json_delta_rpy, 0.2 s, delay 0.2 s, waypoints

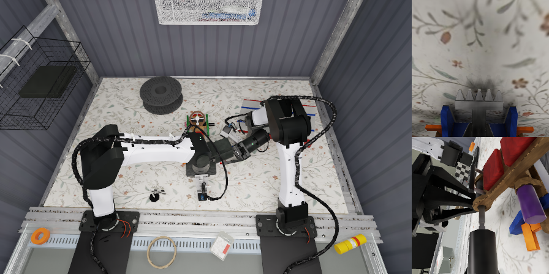R 217 -98 57, -52 82 -24, 49 6 -87, 13. L 178 -10 52, 25 2 -97, -9 100 0, 11. Camera -189 -47 818, 56 3 -83, 3 -100 -1

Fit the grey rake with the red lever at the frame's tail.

{"right": {"position": {"x": -0.9, "y": 12.3, "z": 0.9}, "rotation": {"roll": 0.5, "pitch": -0.5, "yaw": 0.0}, "grip": 0.00}, "left": {"position": {"x": -0.4, "y": 0.3, "z": 0.0}, "rotation": {"roll": 0.1, "pitch": -0.4, "yaw": 0.2}, "grip": 0.00}}
